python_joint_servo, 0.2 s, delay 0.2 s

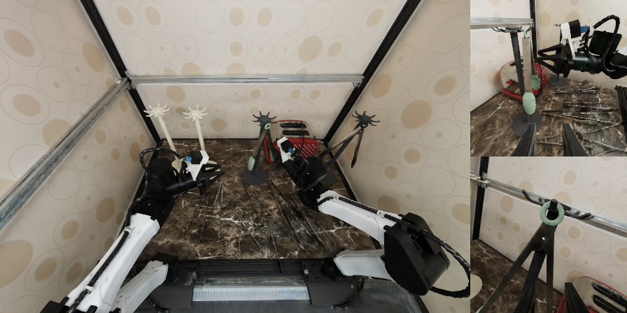R joints 27 81 44 45 0 -20, 403 -104 323, 89 44 13, 38 -87 32, 30. L joints -13 56 44 3 50 7, 270 114 330, 44 -89 -9, -90 -44 1, 26. Camera -54 65 795, 64 -2 -77, -1 -100 1
right.servo_j([0.471, 1.415, 0.761, 0.780, 0.006, -0.349])
right.gripper.move(0.030)
left.servo_j([-0.221, 0.984, 0.772, 0.059, 0.879, 0.120])
left.gripper.move(0.026)

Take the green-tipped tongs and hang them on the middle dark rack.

right.servo_j([0.481, 1.255, 0.647, 0.732, 0.012, -0.344])
